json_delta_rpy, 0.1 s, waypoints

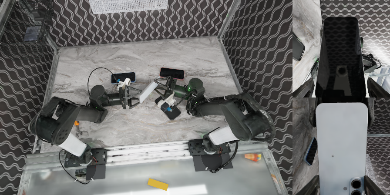R 280 -66 174, 43 90 -2, 2 1 100, 71. L 226 15 175, 3 -100 2, 3 2 100, 80. Camera -127 4 848, 46 -2 -89, -8 -100 -2

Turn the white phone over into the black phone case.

{"right": {"position": {"x": -0.4, "y": -0.1, "z": 0.8}, "rotation": {"roll": -0.2, "pitch": 0.2, "yaw": -0.3}, "grip": 0.33}, "left": {"position": {"x": -0.2, "y": 0.4, "z": 0.5}, "rotation": {"roll": 0.2, "pitch": -0.1, "yaw": 0.5}, "grip": 0.42}}
